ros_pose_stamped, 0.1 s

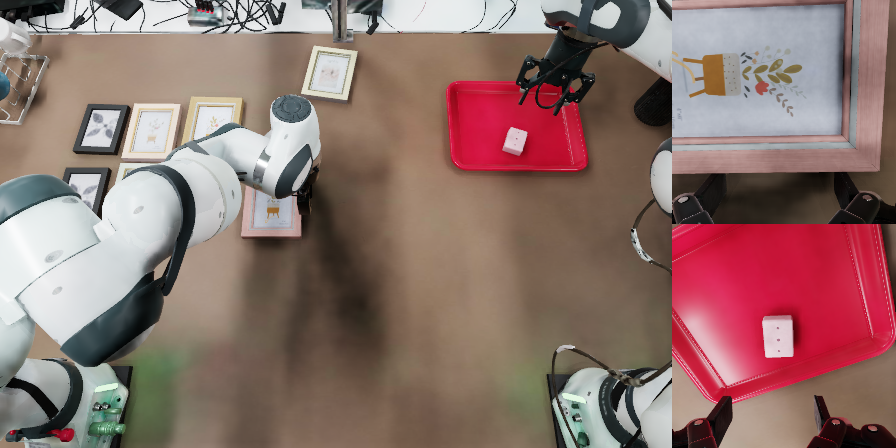R 615 -442 162, -27 10 -96, -36 -93 0, 72. L 468 84 8, 0 1 -100, 100 2 0, 89. Camera 10 -22 973, 36 3 -93, 2 -100 -3
right_pose: {position: {x: 0.6154, y: -0.4424, z: 0.1616}, orientation: {x: -0.973, y: 0.183, z: 0.141, w: 0.025}}
right_gripper: {position: 0.0719}
left_pose: {position: {x: 0.4677, y: 0.0845, z: 0.0081}, orientation: {x: -0.701, y: -0.713, z: -0.005, w: 0.003}}
left_gripper: {position: 0.0890}

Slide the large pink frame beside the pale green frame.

right_gripper: {position: 0.0723}
left_pose: {position: {x: 0.4678, y: 0.0879, z: 0.0081}, orientation: {x: -0.699, y: -0.715, z: -0.004, w: 0.003}}
